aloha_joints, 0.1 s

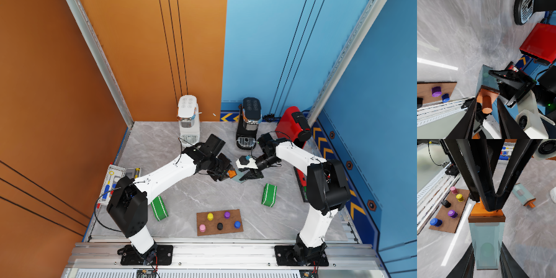R joints 16 108 78 -58 -52 -88, 298 -83 120, -20 77 -61, 97 25 1, 36. L joints -42 96 79 -38 20 -86, 282 -29 174, 16 -62 -77, 55 -59 59, 34. Camera -123 59 877, 64 1 -76, 1 -100 0
[-0.738, 1.671, 1.386, -0.660, 0.357, -1.506, 0.36, 0.277, 1.884, 1.364, -1.006, -0.916, -1.532, 0.38]

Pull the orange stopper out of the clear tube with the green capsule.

[-0.735, 1.663, 1.391, -0.674, 0.359, -1.504, 0.00, 0.277, 1.884, 1.364, -1.006, -0.914, -1.533, 0.00]
